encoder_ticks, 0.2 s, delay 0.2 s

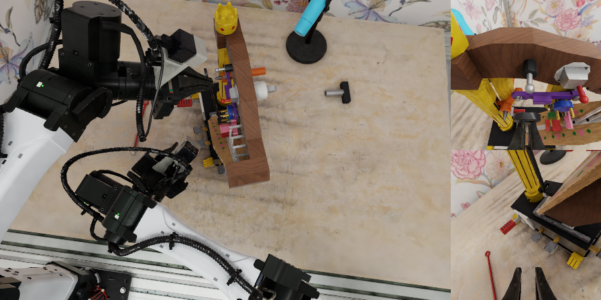R joints 70 144 132 -68 59 106, 311 128 124, 83 -21 -51, -45 -80 -40, 15. L joints -15 96 89 -34 49 33, 390 67 291, 29 -85 -43, -95 -32 0, 4. Camera 159 1 764, 25 4 -97, 13 -99 -1
2841,3682,3549,1271,2714,3253,15,1881,3139,3061,1663,2601,2421,4

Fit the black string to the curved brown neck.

2841,3682,3549,1271,2714,3253,15,1869,3151,3070,1677,2594,2412,0
